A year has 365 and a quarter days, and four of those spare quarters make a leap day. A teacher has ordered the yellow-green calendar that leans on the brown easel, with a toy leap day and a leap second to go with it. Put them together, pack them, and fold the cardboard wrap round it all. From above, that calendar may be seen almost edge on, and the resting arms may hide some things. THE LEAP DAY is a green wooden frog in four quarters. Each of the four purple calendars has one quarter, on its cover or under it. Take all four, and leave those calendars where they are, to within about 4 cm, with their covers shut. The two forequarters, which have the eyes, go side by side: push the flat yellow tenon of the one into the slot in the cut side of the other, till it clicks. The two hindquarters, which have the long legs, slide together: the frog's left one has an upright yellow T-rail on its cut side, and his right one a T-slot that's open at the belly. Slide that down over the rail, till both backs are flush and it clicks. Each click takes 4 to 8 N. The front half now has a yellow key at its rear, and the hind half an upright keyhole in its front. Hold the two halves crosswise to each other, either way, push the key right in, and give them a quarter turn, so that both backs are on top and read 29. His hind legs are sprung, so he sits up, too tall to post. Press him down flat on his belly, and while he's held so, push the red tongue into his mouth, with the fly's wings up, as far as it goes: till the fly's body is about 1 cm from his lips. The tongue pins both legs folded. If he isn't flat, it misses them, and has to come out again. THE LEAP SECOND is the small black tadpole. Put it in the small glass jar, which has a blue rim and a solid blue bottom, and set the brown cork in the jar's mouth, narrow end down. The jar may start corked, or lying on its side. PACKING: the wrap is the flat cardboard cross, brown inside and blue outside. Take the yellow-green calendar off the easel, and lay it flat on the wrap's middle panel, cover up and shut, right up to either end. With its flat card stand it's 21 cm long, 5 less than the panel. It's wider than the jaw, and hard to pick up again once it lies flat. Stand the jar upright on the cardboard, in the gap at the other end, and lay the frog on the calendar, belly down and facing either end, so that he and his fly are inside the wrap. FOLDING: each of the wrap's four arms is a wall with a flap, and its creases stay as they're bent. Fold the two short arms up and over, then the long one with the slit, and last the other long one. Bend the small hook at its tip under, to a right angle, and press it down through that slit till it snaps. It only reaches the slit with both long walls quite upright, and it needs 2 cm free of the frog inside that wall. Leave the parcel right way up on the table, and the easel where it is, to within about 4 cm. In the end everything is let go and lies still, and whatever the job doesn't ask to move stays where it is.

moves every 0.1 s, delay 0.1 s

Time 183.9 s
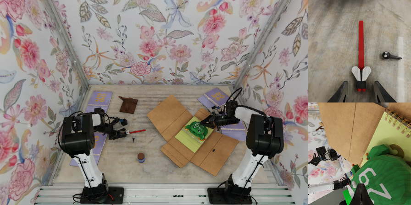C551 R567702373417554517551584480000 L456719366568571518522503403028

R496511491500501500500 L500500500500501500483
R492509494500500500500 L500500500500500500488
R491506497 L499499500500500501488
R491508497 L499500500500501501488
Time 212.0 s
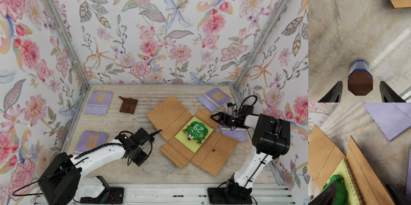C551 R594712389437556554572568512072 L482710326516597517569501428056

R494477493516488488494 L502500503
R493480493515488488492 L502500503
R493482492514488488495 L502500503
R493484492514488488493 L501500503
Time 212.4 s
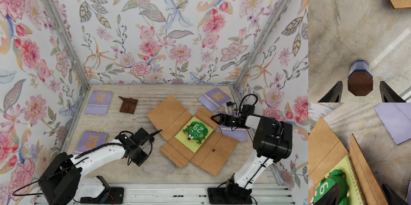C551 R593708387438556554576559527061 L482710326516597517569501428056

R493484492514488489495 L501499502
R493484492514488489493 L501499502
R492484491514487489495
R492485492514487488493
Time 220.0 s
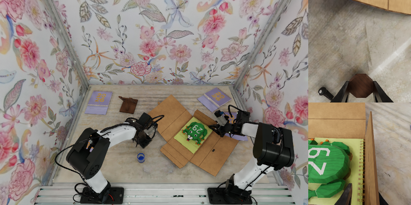C551 R585711377440559553567502574026 L487716350516597520570503428034

L499511499
L499510499
L498510499
L498510498
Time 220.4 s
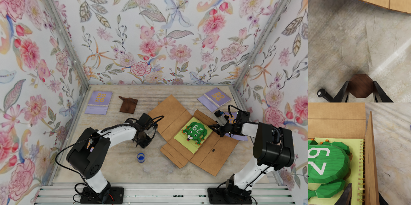C551 R585711377440559553567502574026 L487717350516596521570504428034

L498510498
L498510498
L498510498
L498510497
L498508497
L499504498
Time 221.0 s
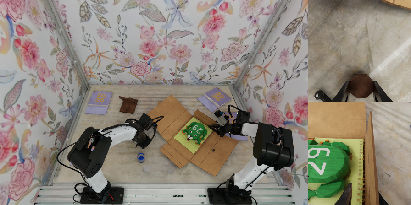C551 R585711377440559553567502574026 L486719350516597519570503429034

hold
hold
hold
hold
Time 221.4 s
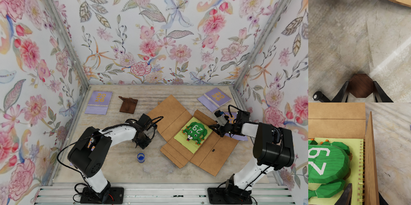C551 R585711377440559553567502574026 L486719350516597519570502429034

hold
hold
L500501500499500501521
L500500500499500501521
L500500500500500500513
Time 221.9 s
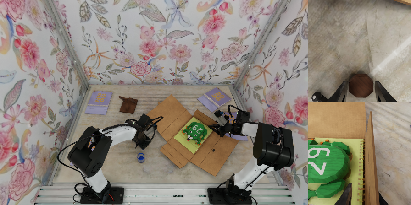C551 R585711377440559553567502574026 L486720350516597518570502428048

L501498501
L501497501
L501498501
L501478503501499499500
L502459505503498499500
L496452510503490499500
L489452512503483500500
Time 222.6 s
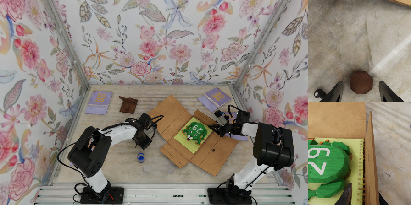C551 R585711377440559553567502574026 L486716350516597518570501429054

L481465510500477502495
L477476507497474503495
L477481506497473503492
L478483507497472503495
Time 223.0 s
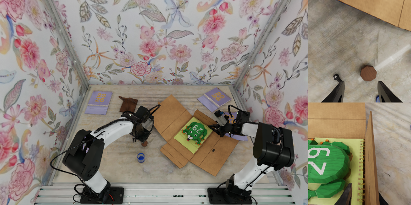C551 R585711377440559553567502574026 L483707354514597521582501443048

L479486508498472503494
L479490508498472503500
L478494508498472503500
L478496508497472503500
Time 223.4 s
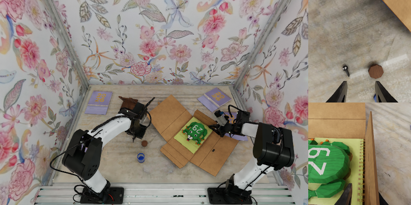C551 R585711377440559553567502574026 L477705357508598521594500466042

L478497508498472503500
L479497509499472503500
L485504506500479503500
L491509503501487502500
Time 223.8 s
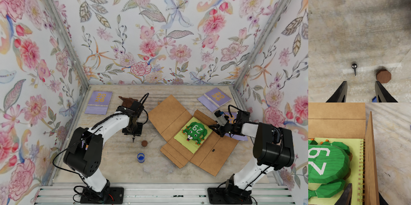C551 R585711377440559553567502574026 L471706359502598518600500490042

L495511502501493502500
L496512501501495502500
L497510502501496502500
L497509503501497501500
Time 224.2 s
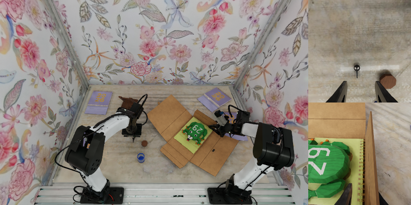C551 R585711377440559553567502574026 L470710358501599517600500497042

L497508502501497501500
L497509502
L498509501
L498506501
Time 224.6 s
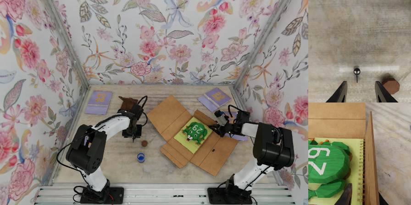C551 R585711377440559553567502574026 L470713358501599517600500497042

L498503501
L498500502
L498499501
L498500500
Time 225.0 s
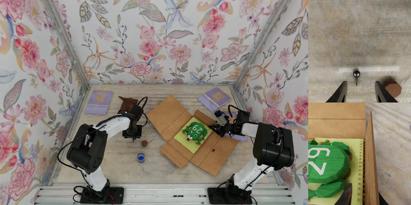C551 R585711377440559553567502574026 L470714359501598518600500498042

L497500500
L497500500
L497500500
L497500499
L497500499
L497500499
L497500500
L497500499
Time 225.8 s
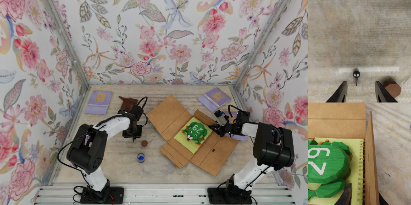C551 R585711377440559553567502574026 L470714359501598518600499498042

L498500500
L498500500
L498500500
L498500500
L498500500
L498500500
L498500500
hold
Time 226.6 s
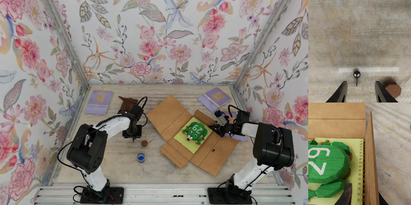C551 R585711377440559553567502574026 L469714359500598518600500499042

hold
hold
L499506500500502500500
L499511500500503500500
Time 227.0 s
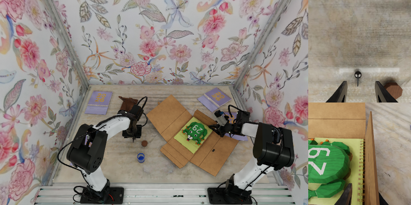C551 R585711377440559553567502574026 L469714359499598518600501500042

L498514500500504500500
L499509502500504500500
L499506504501503499500
L500505505
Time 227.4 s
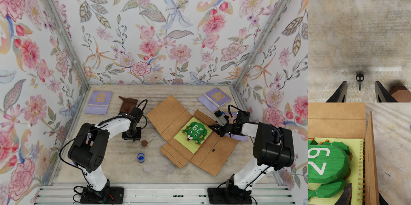C551 R585711377440559553567502574026 L468718358499599516600502498042

L499507504
L499509503
L498509502
L499506502
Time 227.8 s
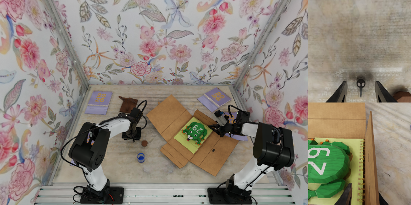C551 R585711377440559553567502574026 L468720358499598517600502498042

L500502503
L502500503
L501500502
hold
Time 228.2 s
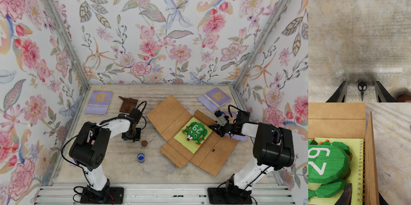C551 R585711377440559553567502574026 L467721359499598518600502498042

hold
L501500501500501499495
L501500501500501499495
L501500501500501499490
L501500501500501499490
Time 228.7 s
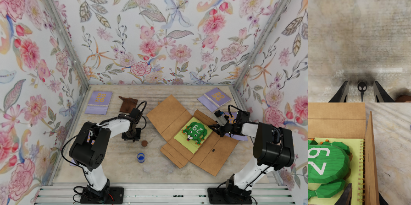C551 R585711377440559553567502574026 L467721359499598518600501498035

L501500501500501499490
L501500500500501499490
L501501500500501499490
L500501500500501500490
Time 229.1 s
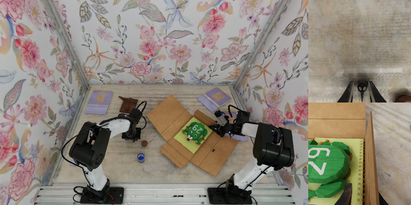C551 R585711377440559553567502574026 L467721359499598518600501498022

L500500500500500500491
L500500500499500499493
L501500500499500499494
L501500500500500499495
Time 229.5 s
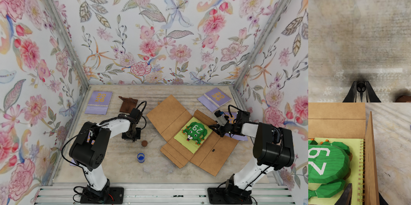C551 R585711377440559553567502574026 L467721359499598518600501497012

L501500500500500499495
L501500500500500499505
hold
hold
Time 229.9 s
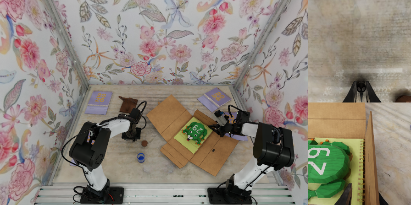C551 R585711377440559553567502574026 L467721359499598518600501497012

hold
L502477500501501499500
L504454501502502498500
L510448491502509498500
L515448480502516498500
L513465472500517500500
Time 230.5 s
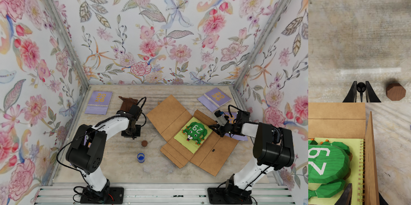C551 R585711377440559553567502574026 L468712359501598521600500495012

L513477463497520501500
L513481460496523501500
L509485466497518501500
L510483466498520501500
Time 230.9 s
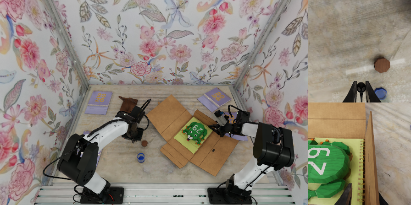C551 R585711377440559553567502574026 L473705350504598519597500475012

L511483465499522501500
L513483461499526501500
L513483459500527500500
L507488471499519500500
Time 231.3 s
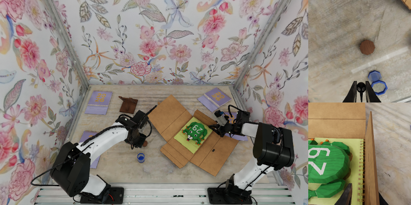C551 R585711377440559553567502574026 L477701342507598518591501458012

L506491472499518500500
L507493474499517501500
L508493473500517500500
L506493480500513500500
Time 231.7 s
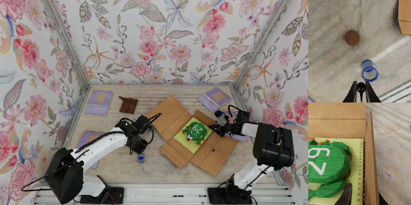C551 R585711377440559553567502574026 L481699333510598516579502439012

L502499488500508499500
L501505493500506500500
L502507494500505499500
L504505497501504499500
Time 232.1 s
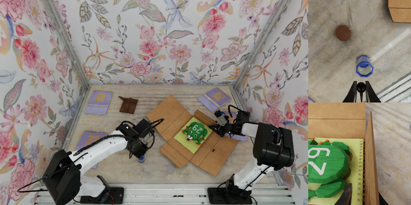C551 R585711377440559553567502574026 L481701328509599513574502433012

L506504499502504498500
L506505500502504498500
L506506499502504498500
L506504500501504498500
